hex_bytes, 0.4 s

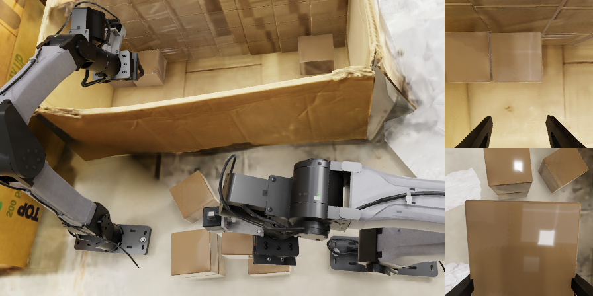R -94 647 129, -39 92 2, 3 -1 100, 78. L -442 723 578, 3 92 40, 100 0 -9, 62. Camera 853, -23 88 41, 97 25 0

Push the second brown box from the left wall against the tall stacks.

9D2B3F3A95DB983D3B4DC79B8AD243802954823006
